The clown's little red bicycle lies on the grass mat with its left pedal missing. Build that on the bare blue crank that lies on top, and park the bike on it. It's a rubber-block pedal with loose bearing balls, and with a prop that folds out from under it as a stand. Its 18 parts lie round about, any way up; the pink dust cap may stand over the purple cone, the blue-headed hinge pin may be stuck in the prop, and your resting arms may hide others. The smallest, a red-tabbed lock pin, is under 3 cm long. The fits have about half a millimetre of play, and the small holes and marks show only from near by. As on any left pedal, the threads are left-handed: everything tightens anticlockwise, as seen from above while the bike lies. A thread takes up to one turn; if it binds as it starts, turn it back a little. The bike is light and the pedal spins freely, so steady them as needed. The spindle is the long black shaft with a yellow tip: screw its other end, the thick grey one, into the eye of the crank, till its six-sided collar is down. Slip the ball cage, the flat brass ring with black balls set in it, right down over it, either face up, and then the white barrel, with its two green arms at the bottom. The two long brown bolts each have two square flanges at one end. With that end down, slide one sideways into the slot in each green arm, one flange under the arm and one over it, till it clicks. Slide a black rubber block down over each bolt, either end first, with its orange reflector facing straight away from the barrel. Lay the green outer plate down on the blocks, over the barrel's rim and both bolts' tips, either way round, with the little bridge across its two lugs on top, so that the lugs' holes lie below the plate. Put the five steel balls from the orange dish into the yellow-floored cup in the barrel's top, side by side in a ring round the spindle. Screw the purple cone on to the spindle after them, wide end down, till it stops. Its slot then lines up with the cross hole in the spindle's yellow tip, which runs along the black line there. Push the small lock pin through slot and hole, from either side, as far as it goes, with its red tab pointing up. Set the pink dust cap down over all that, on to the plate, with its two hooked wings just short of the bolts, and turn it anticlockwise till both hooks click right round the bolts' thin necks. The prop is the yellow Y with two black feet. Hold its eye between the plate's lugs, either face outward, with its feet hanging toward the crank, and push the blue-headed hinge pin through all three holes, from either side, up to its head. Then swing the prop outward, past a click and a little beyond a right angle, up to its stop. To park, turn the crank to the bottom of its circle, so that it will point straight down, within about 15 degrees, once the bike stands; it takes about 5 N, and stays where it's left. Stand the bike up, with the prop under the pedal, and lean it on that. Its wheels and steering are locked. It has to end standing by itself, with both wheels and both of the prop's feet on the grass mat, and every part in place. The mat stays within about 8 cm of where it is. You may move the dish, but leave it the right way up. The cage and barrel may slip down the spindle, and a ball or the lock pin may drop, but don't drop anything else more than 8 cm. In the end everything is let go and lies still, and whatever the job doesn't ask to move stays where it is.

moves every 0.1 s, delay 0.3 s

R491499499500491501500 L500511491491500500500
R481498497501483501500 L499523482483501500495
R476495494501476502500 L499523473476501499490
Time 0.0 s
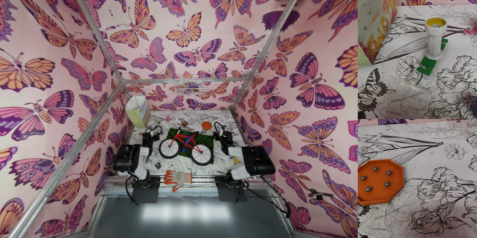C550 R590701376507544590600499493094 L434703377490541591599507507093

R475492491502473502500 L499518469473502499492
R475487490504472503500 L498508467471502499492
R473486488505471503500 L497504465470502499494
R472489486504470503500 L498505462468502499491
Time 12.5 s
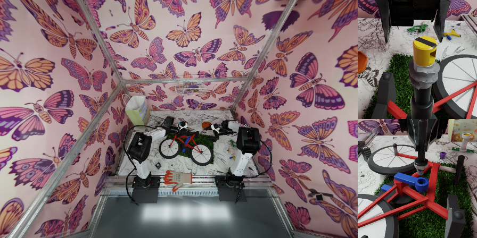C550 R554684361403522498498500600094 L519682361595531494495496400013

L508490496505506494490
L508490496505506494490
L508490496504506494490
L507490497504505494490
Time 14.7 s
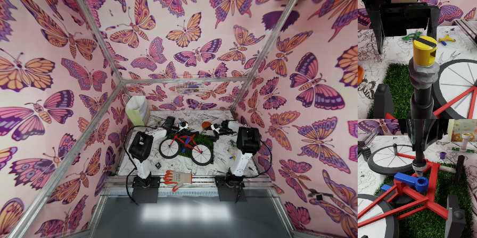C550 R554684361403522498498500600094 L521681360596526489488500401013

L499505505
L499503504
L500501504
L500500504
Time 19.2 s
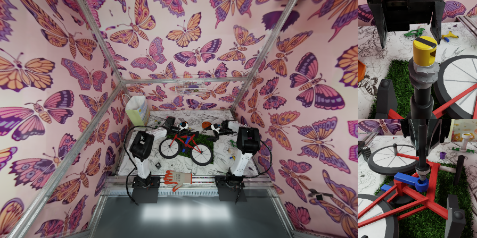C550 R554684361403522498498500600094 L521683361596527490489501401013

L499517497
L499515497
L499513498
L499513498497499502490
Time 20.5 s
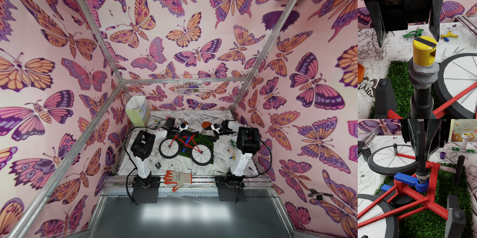C550 R554684361403522498498500600094 L522685361596525489488503401013

L499508500498499502490
L499508500498499502490
L499508500498499502490
L499508500498499502490
L499508500498499502490
L499508500498499502490
L499508500498499502490
L499503499498499503490
L499498499498499502490
L499494499497499502490
L499489499498499502490
L499489500498499502490
L499489499
L499489499
L499489499
L499489499
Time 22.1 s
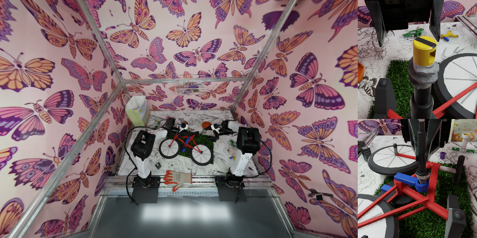C550 R554684361403522498498500600094 L522685361596526489488502401013

L499488499
L499484499
L500483498502501497490
L500483498503502497490
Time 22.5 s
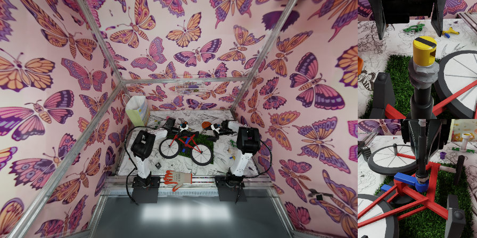C550 R554684361403522498498500600094 L521687361595529490490499401013

L501483499503502496490
L501486499503502496490
L502489499502502497490
L502492500502502497490
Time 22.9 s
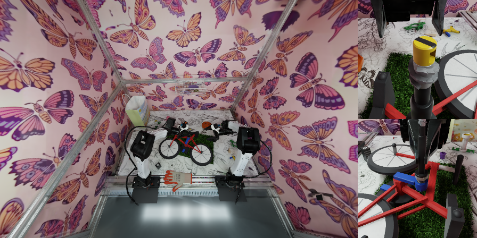C550 R554684361403522498498500600094 L521686361595530491491498400013

L502495501
L501497501
L501499502
L501499502
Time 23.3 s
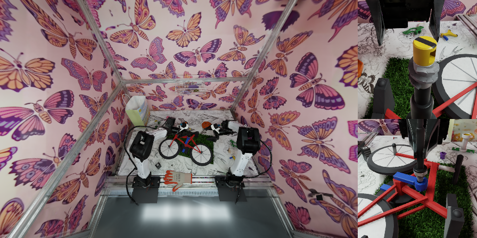C550 R554684361403522498498500600094 L521683360595528489489499401013

hold
hold
hold
hold
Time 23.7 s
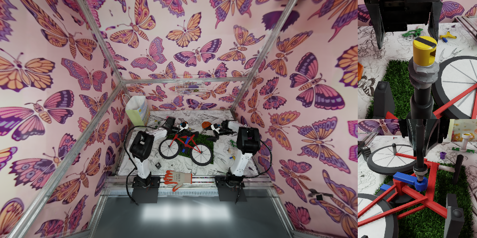C550 R554684361403522498498500600094 L522683361596527489489500401013

L500502501
L500502500
L500502500
L500502500
L499502501
L498503501
L496503502500499501490
L496503501
L496503501
L495503501
L495503501
L496503501
L496503501
L496503501
L497503500
L498502500
hold
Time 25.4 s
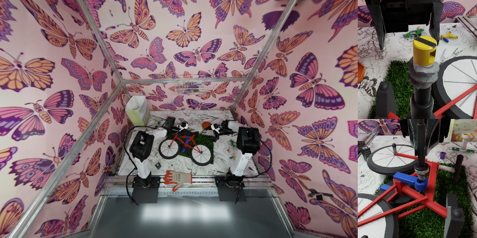C550 R554684361403522498498500600094 L521682361596527490489501401013

hold
hold
hold
L501501499
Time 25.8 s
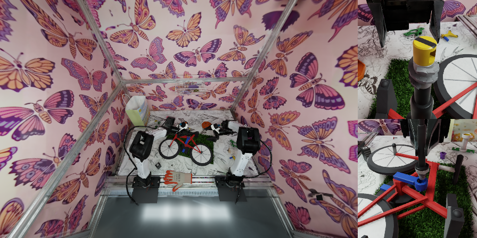C550 R554684361403522498498500600094 L521683361596527490489501401013

hold
L502501498
L502501497
L502501497
L502501497
L502501497
L502501497
L501501498
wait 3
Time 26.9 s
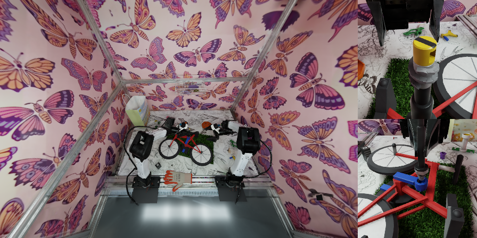C550 R554684361403522498498500600094 L520683361596527490489501401013

hold
hold
hold
hold
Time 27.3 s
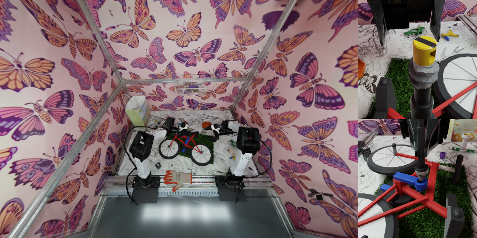C550 R554684361403522498498500600094 L520683361596527490490501401013

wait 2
L500502500
L500504500
L501506500
L501508500
L501510501
L500512501
L500514502
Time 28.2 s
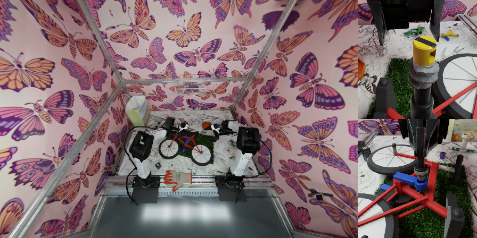C550 R554684361403522498498500600094 L520684361596527490490501401013

L500514502
L500514502
L500513502
L500513502497500502490
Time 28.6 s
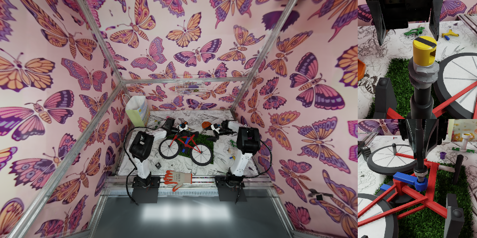C550 R554684361403522498498500600094 L521684360596527491490503401013

L500513502497500502490
L500513502497500502490
L500512501497500502490
L500508501
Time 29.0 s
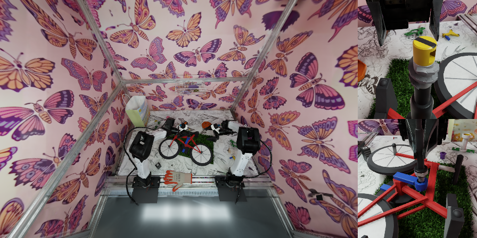C550 R554684361403522498498500600094 L521684361596527491490503401013

L500504501
hold
hold
hold
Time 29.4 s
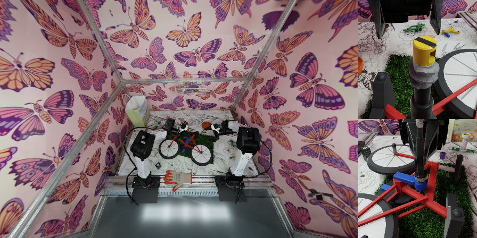C550 R554684361403522498498500600094 L521687361596528490490501401013

hold
hold
hold
L502495508502493499506
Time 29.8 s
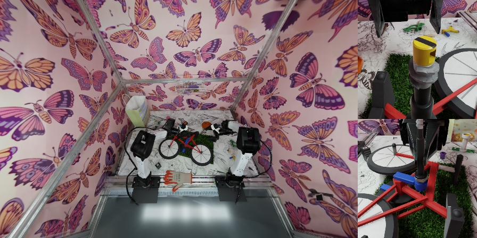C550 R554684361403522498498500600094 L521688361595528490490501401013

L503491516503485498500
L501492516504479498500
L500492513504475499500
L498493513504472499500
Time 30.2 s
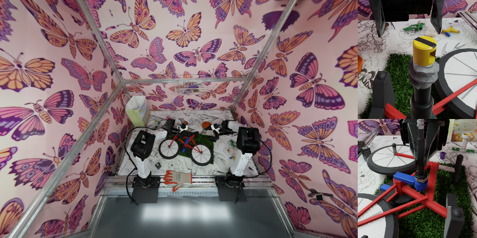C550 R554684361403522498498500600094 L521688361596528491491499400013

L497493513503471499500
L496494513503470499500
L495494513502470499500
L493495512502469499500
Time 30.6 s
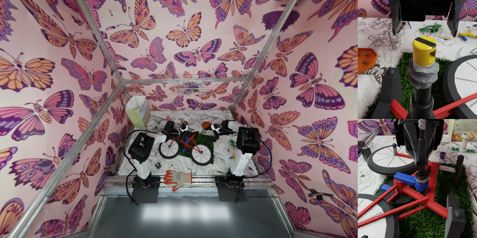C550 R554684361403522498498500600094 L521688361596528506506500400013

L492495512502469498500
L490496511501469498500
L489496511501470498500
L488497511501470498500
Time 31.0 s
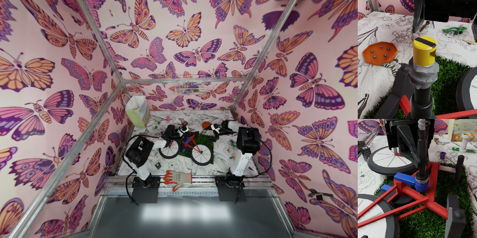C550 R554684361403522498498500600094 L521688362591529531532501405013

L487497510500470498500
L485498509500469498500
L484498508500469498500
L483499507500469498500
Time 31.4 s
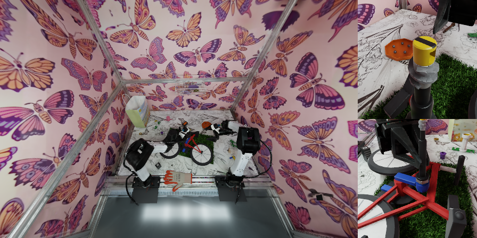C550 R554684361403522498498500600094 L521688362581528551553502415013

L482499506500470498500
L482500505500470498500
L481500504500470498500
L482501504500470498500
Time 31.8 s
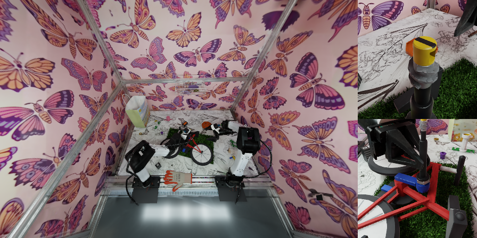C550 R554684361403522498498500600094 L521688363567529569571503430013

L483502504500471498500
L484502504500471499500
L484502504500471499500
L484503503499471499500
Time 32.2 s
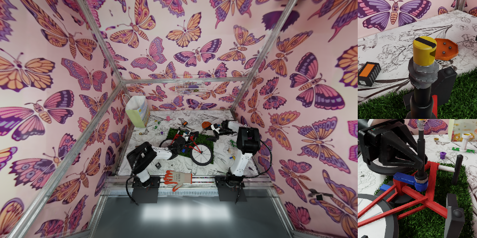C550 R554684361403522498498500600094 L520688362551528581584503446013

L483504502500471500500
L483504500500472500500
L483505499500472500500
L482505498500472501500
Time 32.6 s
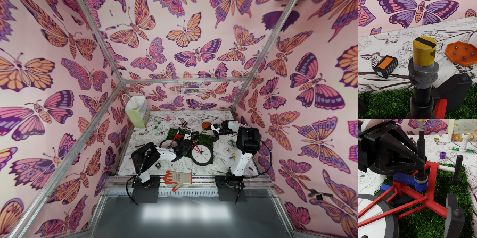C550 R554684361403522498498500600094 L520688362529528592595503469013

L482506497500472501500
L481507495500473502500
L479507494501473503500
L483506494501476503500
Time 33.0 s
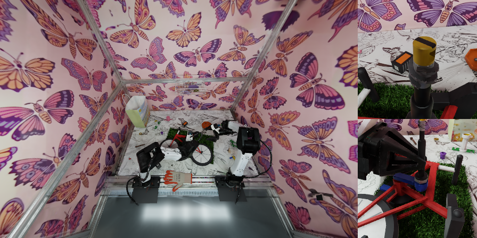C550 R554684361403522498498500600094 L519688362507528596600503492013

L486504494501480503500
L487503494501483503500
L487502494501485502500
L488501494502487502500
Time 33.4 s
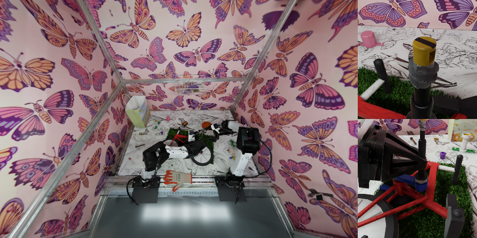C550 R554684361403522498498500600094 L519688362485528595599502515013

L489501494502489502500
L490500494502490503500
L490499494502491503500
L491499495502491503500
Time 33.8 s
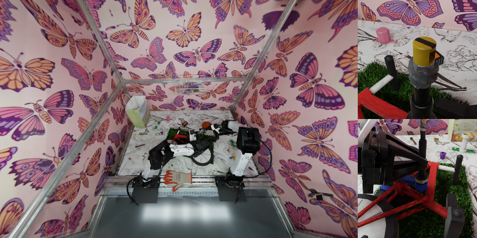C550 R554684361403522498498500600094 L519688362473528592596502528013

L491498494502492502500
L492498495502492503500
L494498496503492502500
L495498497503492502500
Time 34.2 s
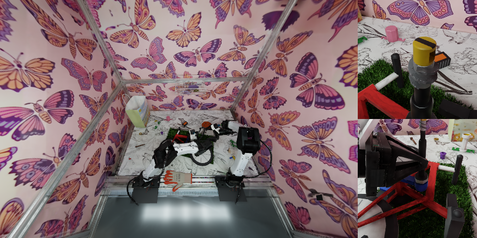C550 R554684361403522498498500600094 L519688362465528589593502536013

L496498498503492501500
L496498499503491500500
L497499500503491499500
L495499499503493500500
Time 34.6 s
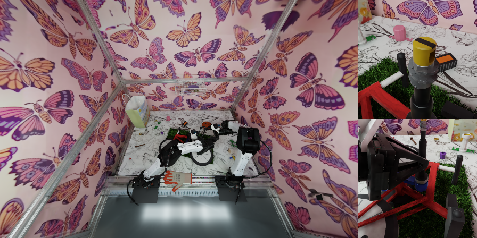C550 R554684361403522498498500600094 L519688362459528587591503542013

L493499497502496500500
L493499497
L494499497
L494499498500499503500
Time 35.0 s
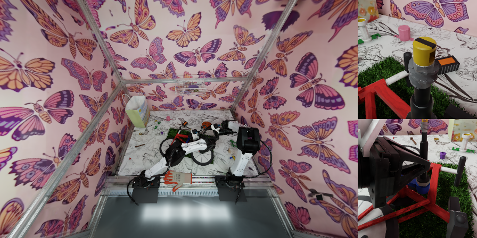C550 R554684361403522498498500600094 L520688363453527584587500549013

L494499498500500504500
L495499498499500504500
L496499498499500505500
L496499498499500505500
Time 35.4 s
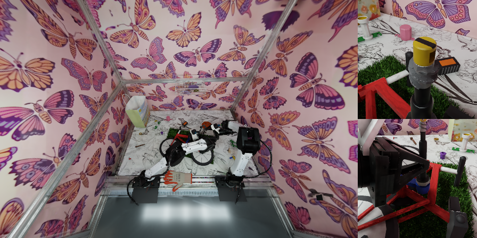C550 R554684361403522498498500600094 L520688362452527583586497550013

L496499499499500504500
L497499499499501504500
L497499499499501504500
L498499499499501504500
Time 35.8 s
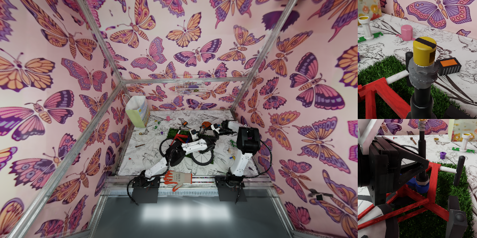C550 R554684361403522498498500600094 L519688362452527583586497551013

hold
hold
hold
L499500499499500501523
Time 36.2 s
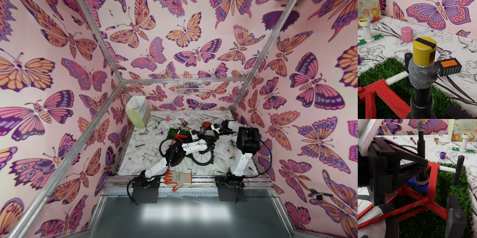C550 R554684361403522498498500600094 L519688362452525584587499550013

L499499499499500500523
L500500500500499499515
hold
L502499501501499496500
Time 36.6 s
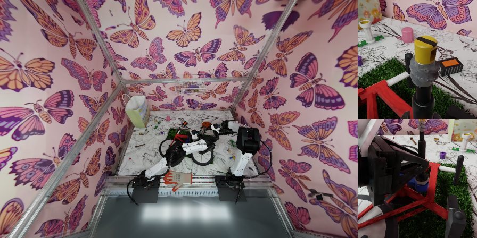C550 R554684361403522498498500600094 L519688361451525584587502550027

L502499501501500497500
L502500501501500497500
L502499501502500497500
L502499501502500497500
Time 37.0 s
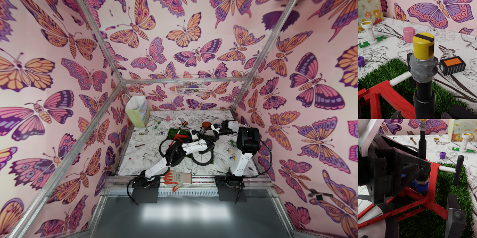C550 R554684361403522498498500600094 L518688361451526583587504550035

L502499502502500497500
L502499501
L502499501
L502499501
L502499501
L502499501
L502499501
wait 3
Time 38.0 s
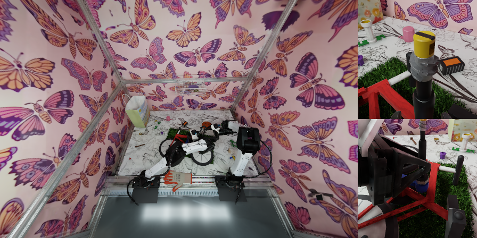C550 R554684361403522498498500600094 L519688361451526583587502550035

hold
L505499502501503499500
L511500504501505498500
L510499503501507499500
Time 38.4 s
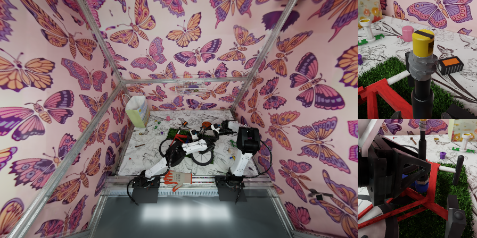C550 R554684361403522498498500600094 L519689361451526583587501550035

L510493502502508499500
L507490502502509499500
L507489503503509499500
L507490504503509499500
